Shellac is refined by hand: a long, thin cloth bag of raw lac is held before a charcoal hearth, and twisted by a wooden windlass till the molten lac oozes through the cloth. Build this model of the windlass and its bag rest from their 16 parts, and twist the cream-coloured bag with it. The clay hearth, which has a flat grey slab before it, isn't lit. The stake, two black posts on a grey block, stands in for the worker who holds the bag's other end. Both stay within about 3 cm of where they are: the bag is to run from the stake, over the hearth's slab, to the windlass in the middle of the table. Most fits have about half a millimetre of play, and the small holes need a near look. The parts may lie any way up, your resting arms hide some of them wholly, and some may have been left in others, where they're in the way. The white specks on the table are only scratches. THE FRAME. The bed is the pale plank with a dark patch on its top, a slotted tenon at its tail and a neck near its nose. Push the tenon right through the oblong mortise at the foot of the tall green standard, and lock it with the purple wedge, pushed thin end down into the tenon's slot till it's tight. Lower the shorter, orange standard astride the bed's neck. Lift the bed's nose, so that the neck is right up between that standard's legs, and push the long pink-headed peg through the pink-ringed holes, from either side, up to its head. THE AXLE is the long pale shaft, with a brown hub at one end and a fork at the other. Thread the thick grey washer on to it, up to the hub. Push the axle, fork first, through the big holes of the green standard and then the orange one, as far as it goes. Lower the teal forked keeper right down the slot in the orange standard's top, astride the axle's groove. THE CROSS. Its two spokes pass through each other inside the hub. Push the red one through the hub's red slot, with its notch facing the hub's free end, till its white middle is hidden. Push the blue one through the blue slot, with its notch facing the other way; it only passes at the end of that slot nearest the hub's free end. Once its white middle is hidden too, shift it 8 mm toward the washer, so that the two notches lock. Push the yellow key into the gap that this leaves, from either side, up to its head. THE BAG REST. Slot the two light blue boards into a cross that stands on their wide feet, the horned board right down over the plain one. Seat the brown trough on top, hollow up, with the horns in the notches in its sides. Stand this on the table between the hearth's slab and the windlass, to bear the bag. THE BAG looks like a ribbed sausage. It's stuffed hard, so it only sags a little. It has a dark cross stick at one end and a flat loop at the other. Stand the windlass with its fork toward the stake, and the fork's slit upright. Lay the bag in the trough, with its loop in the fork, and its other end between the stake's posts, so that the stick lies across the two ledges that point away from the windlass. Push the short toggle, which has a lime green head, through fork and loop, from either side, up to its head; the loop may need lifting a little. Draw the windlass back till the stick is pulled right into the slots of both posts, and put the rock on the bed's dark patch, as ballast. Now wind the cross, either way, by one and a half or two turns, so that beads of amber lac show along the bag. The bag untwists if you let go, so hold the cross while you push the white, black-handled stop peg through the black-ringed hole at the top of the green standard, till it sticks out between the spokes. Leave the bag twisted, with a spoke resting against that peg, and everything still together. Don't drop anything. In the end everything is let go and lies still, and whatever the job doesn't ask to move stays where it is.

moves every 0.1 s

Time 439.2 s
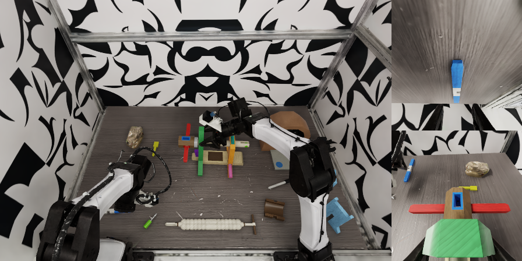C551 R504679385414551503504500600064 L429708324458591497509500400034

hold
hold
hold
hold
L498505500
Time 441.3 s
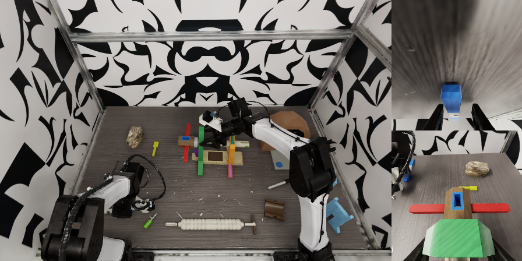C551 R504679385414551503504500600064 L425719322459591496508499400034

L497502504
L497501503
L498501503
L499500502
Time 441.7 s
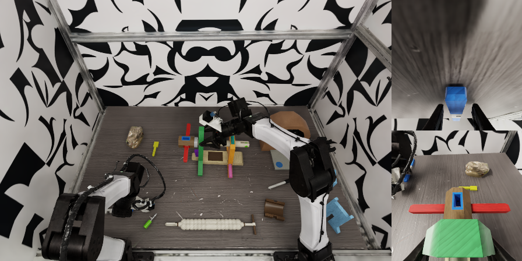C551 R504679385414551503504500600064 L424719323458591496508500400034

hold
hold
L500499500500500500472
L500500500500500500472
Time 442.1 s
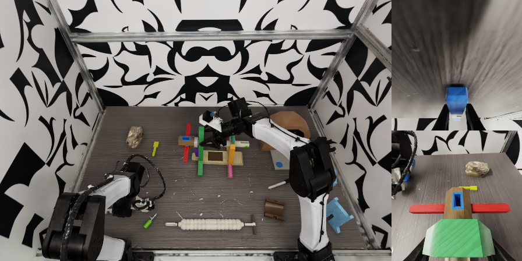C551 R504679385414551503504500600064 L424719323458591496508500400017

L500500500500500500487
L500500500500500500491
L500500500500500500491
L500500500500500500491
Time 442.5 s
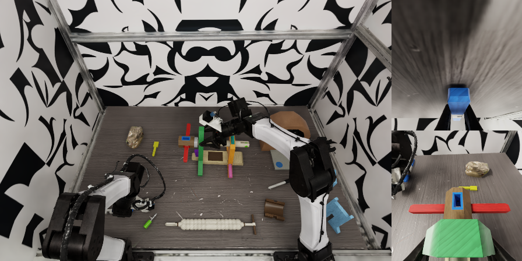C551 R504679385414551503504500600064 L424719323458591496508500400015

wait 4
L500492500
L500483500
L506467505502498497490
L511452511506496494490
L520451517510492490490
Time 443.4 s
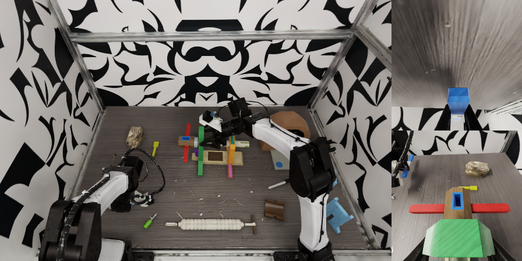C551 R504679385414551503504500600064 L425710327459591500510505401015

L526459515511488486490
L531467513511486483490
L534470515512485482490
L535468518515485481490
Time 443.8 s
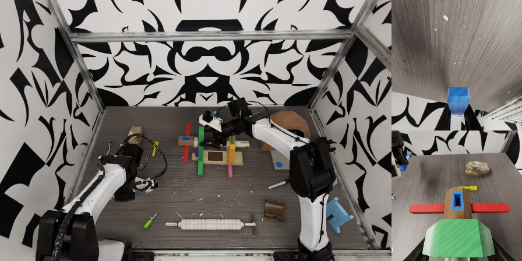C551 R504679385414551503504500600064 L432700333470595508523515404015

L536466521516484480490
L536465522517484480490
L536464524517484479490
L536464525517484479490
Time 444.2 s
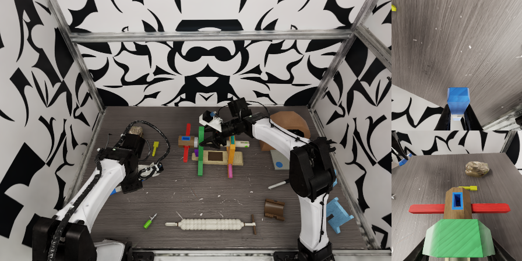C551 R504679385414551503504500600064 L441691340483597520539525411016

L536463525518484479490
L537462526519484479490
L537461527519484479490
L537458531521484478490
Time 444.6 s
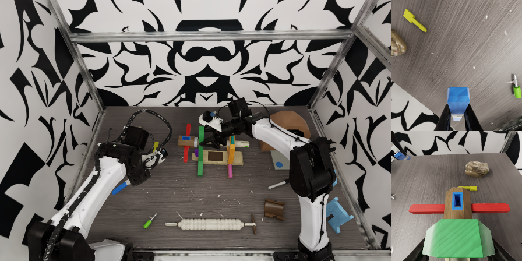C551 R504679385414551503504500600064 L449683346494595531555529422016

L537456533522484478490
L537455534522484478490
L537453535523484478490
L536452535523483477490
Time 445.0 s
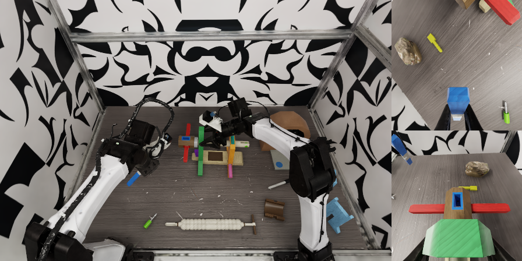C551 R504679385414551503504500600064 L459674354503589546570531436016

L536451536524483477490
L535450536524483477490
L534449537524483478490
L532448538524483478490
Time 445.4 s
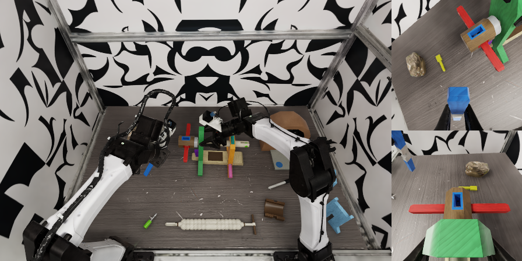C551 R504679385414551503504500600064 L468665361510579561583527452016

L532448539524482478490
L531447538524482478490
L531445538525482478490
L531443537525482477490
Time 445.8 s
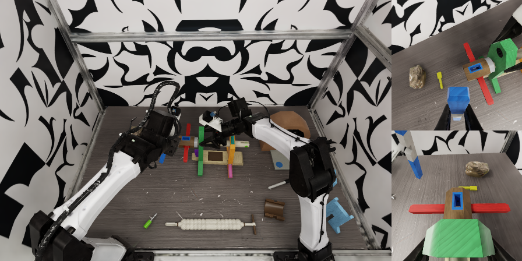C551 R504679385414551503504500600064 L477656369510567574593520469016

L530442537526482477490
L529442536526482477490
L528442535526482477490
L520455527521486481490
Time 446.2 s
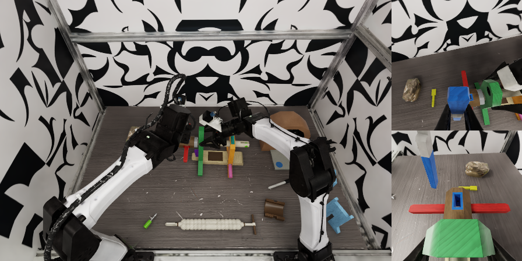C551 R504679385414551503504500600064 L486647378507552585598510485016

L512467519517490485490
L505477512513493488490
L505484508510495491490
L506491506508497493490
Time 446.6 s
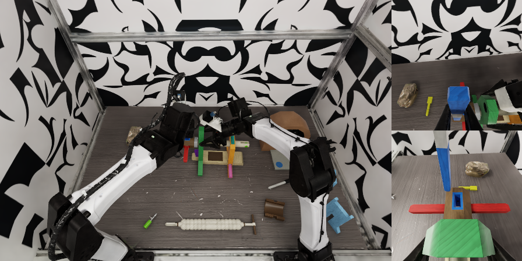C551 R504679385414551503504500600064 L486644381504545589600505493016

L507494505507498494490
L507493505507499494490
L507490505507499494490
L506488505506500494490
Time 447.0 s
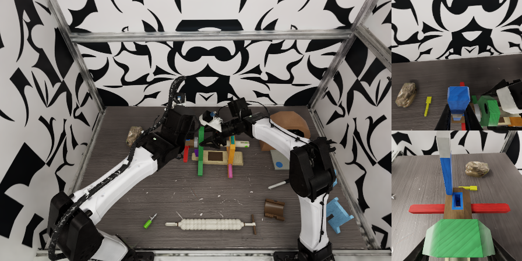C551 R504679385414551503504500600064 L487646382504544590600504494016

L506486504506500495490
L506487504506500495490
L506487504506500495490
L506488503506500495490
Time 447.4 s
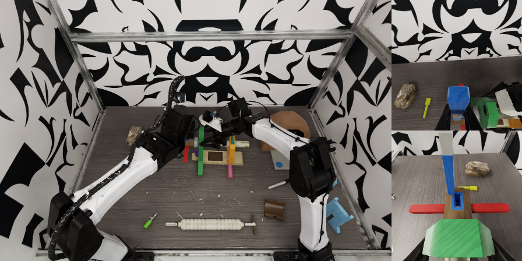C551 R504679385414551503504500600064 L487645382504542590600502494016

L505489503505500496490
L504492501503500497490
L502495501
L501497500
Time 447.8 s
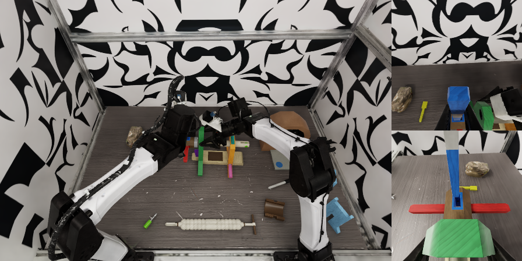C551 R504679385414551503504500600064 L488643383505539592600500494016

L500498500
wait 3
L500500500
L499502500
L499503500
L499504500500499501490
L499506500
L499507501
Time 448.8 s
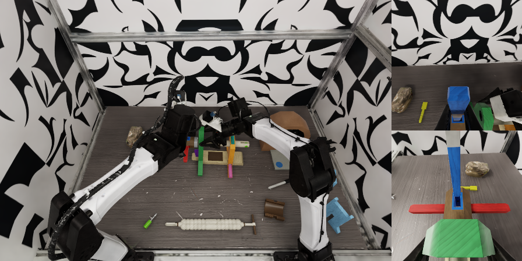C551 R504679385414551503504500600064 L488643383505539592600499495016

L499509501
L499508501
L500507500
L499506500
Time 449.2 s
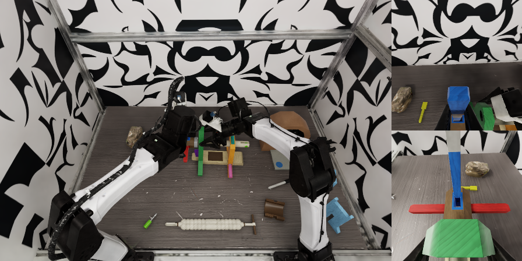C551 R504679385414551503504500600064 L488644383505539592600499495016

L500505500
L500505500
L500506500
L500505500
L500504500
hold
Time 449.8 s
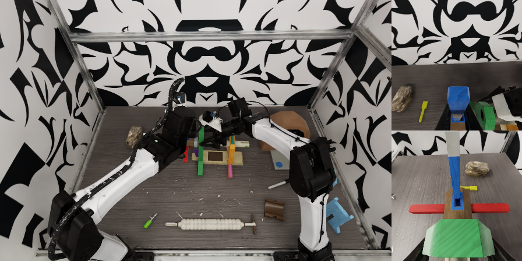C551 R504679385414551503504500600064 L488645383504539592600500495016

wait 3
L500502500
L500504500
L500504500
L500504501
L500503501
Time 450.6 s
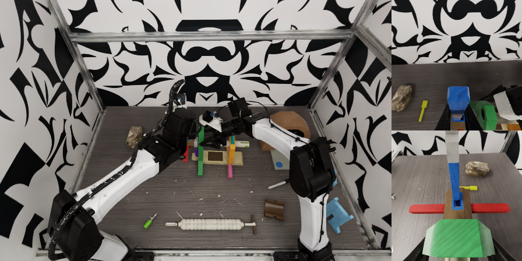C551 R504679385414551503504500600064 L488646383504539592600500495016

L500503501
L500504501
L499504501
L497504502501499499490
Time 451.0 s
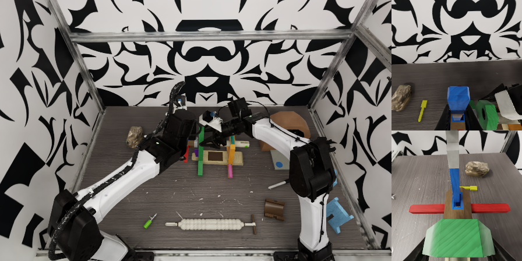C551 R504679385414551503504500600064 L488648383504539592600500495015

L497505502
L497505502
L498505501
L498505501
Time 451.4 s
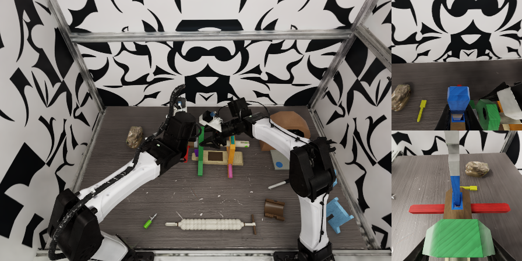C551 R504679385414551503504500600064 L488650383504539592600500495015

L499506501
L498506501
L498506501
L498507502
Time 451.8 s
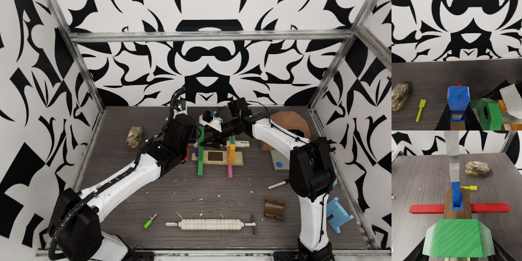C551 R504679385414551503504500600064 L488653383504539592600500496015

L499504501
L499502501
hold
L498500501
L498500501
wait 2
L499501501499500500508
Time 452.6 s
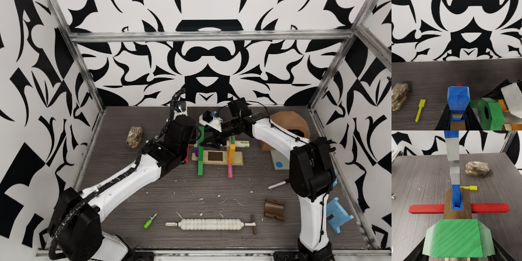C551 R504679385414551503504500600064 L488653383504539592600500496016

L499501501
L499504501
L499505501
L499508501
L499512501
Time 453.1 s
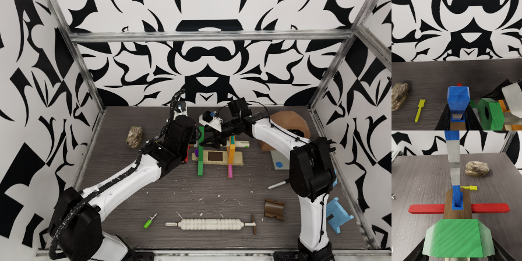C551 R504679385414551504504500600064 L488654383504538592600499496016

L499515501
L499517501
L500517501
L500518501
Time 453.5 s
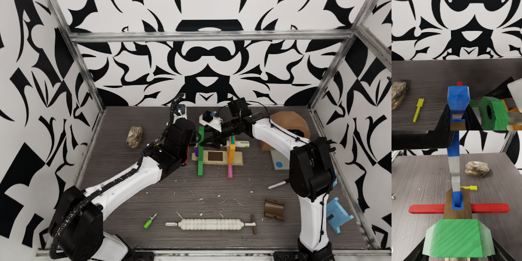C551 R504679385414551504504500600064 L488657383504538592600499496016

L500514501
L500514501
L500513501
L500513501498500501500
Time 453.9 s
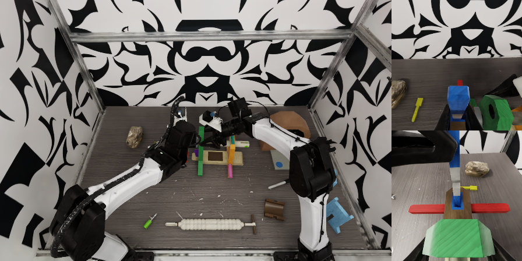C551 R504679385414551504504500600064 L488660384504538592600498496016

L500514501
L500515501
L500515501
L500512501
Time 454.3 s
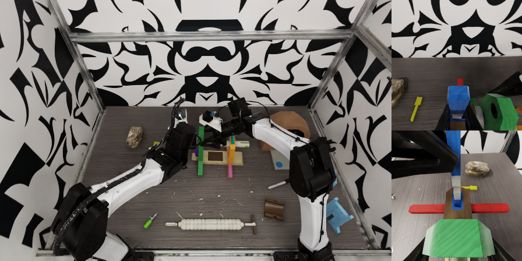C551 R504679385414551504504500600064 L488662384504538592600499497016

L499509500
L499507500
L499507500
L499506500
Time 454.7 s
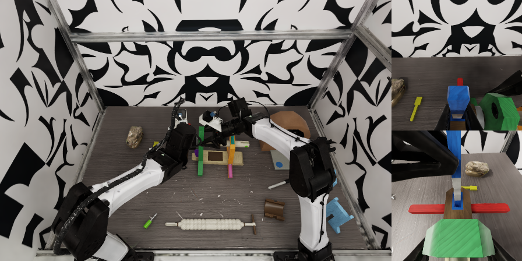C551 R504679385414551504504500600064 L488663384504538592600499497016

L499506500
L499506500
L499505500
L499505500
L499503499
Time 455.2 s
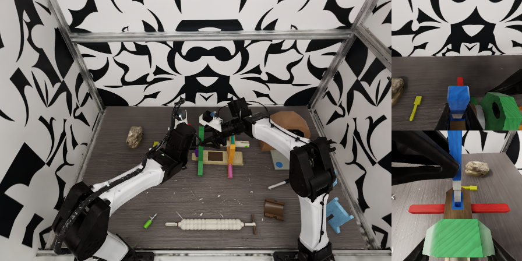C551 R504679385414551504504500600064 L488664384504539592600499496016

L500502499
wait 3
L499503499
L500505499
L500509499
L500513500
